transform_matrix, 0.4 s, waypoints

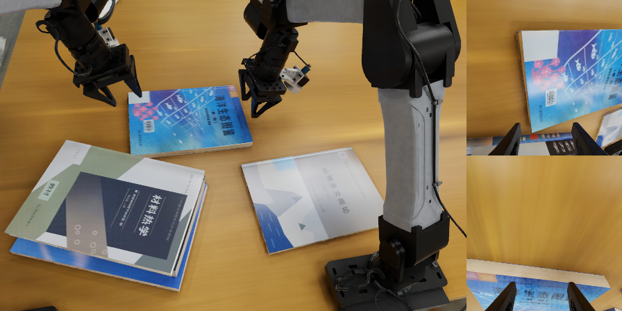R 405 -160 42, -1 20 -98, -98 -17 -2, 55. L 404 109 91, 0 -34 -94, 1 -94 34, 54. Camera -112 28 567, 58 -18 -80, -18 -98 9
right matrix: 0.175 -0.984 -0.014 0.405 -0.963 -0.174 0.204 -0.160 -0.203 -0.022 -0.979 0.042; gripper: 0.055
left matrix: 1.000 0.013 -0.001 0.404 0.012 -0.940 -0.340 0.109 -0.005 0.340 -0.940 0.091; gripper: 0.054

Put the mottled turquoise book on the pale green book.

right matrix: 0.559 -0.829 -0.001 0.406 -0.807 -0.545 0.229 -0.155 -0.190 -0.127 -0.973 0.047; gripper: 0.054
left matrix: 1.000 0.007 -0.001 0.401 0.006 -0.941 -0.340 0.111 -0.004 0.340 -0.941 0.084
